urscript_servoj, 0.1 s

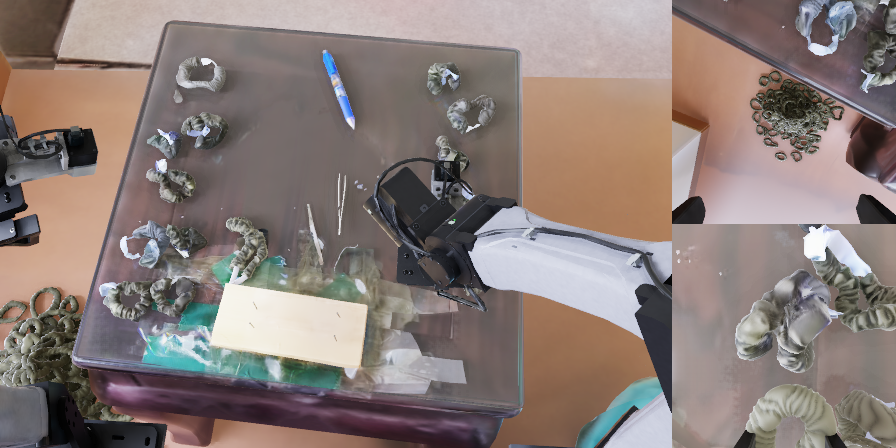R joints 46 95 53 -34 22 45, 262 -120 38, 41 -9 -91, -4 -100 8, 34. L joints 14 80 71 -72 2 81, 253 372 158, 13 0 -99, -91 -39 -12, 92. Camera -88 -7 843, 44 3 -90, 5 -100 0
servoj([0.7978, 1.6599, 0.9234, -0.5867, 0.3783, 0.7773]) # right
rq_move(160) # right
servoj([0.2436, 1.4022, 1.2356, -1.2649, 0.0381, 1.4154]) # left
rq_move(1) # left

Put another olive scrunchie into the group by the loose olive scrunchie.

servoj([0.7849, 1.6408, 0.8645, -0.4713, 0.3393, 0.7554]) # right
rq_move(171) # right
rq_move(0) # left
